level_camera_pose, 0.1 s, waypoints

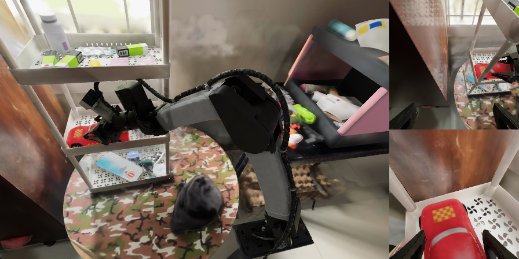R -265 443 401, -91 40 8, 9 1 100, 70. L -408 254 203, -15 55 83, 98 -2 18, 93. Camera 745, 7 72 69, 99 -10 0
R434611350409540508509501600070 L398563301485555583598498518093

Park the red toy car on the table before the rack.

R436609347409541505505499600063
